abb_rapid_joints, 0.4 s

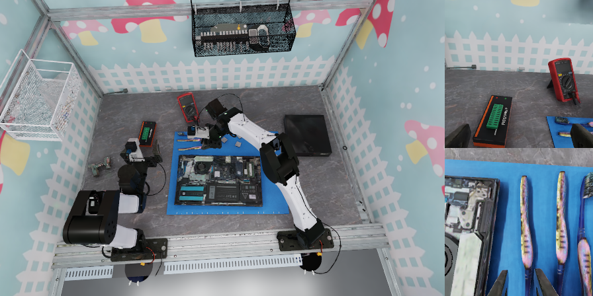R joints 34 138 117 -50 -29 -54, 403 62 42, -4 56 -83, 100 4 -2, 26. L joints -3 88 12 74 1 -4, 368 284 138, 100 -7 -5, -7 -99 8, 94. Camera -95 10 948, 47 -3 -88, -6 -100 0
T_ROB_R: MoveAbsJ [33.6,138.5,117.2,-49.8,-29.1,-53.5], vmax, fine, tool0;
T_ROB_R: g_MoveTo 26.5;
T_ROB_L: MoveAbsJ [-3.0,87.7,11.6,73.5,1.2,-4.3], vmax, fine, tool0;
T_ROB_L: g_MoveTo 93.6;

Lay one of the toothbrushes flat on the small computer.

T_ROB_R: MoveAbsJ [33.6,139.9,117.0,-48.5,-29.3,-54.1], vmax, fine, tool0;
T_ROB_R: g_MoveTo 26.8;
